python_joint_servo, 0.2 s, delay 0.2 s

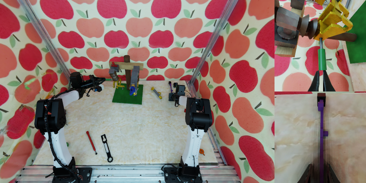R joints -6 127 79 1 -4 -4, 549 -357 15, 69 -2 -72, -3 -100 0, 28. L joints 3 123 87 22 58 92, 559 195 208, 57 -82 -12, -21 1 -98, 8. Camera -59 -56 798, 65 0 -76, 0 -100 0
right.servo_j([-0.106, 2.218, 1.375, 0.021, -0.064, -0.067])
right.gripper.move(0.028)
left.servo_j([0.049, 2.154, 1.520, 0.381, 1.007, 1.605])
left.gripper.move(0.008)

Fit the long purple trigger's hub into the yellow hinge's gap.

right.servo_j([-0.106, 2.218, 1.375, 0.022, -0.060, -0.067])
right.gripper.move(0.000)
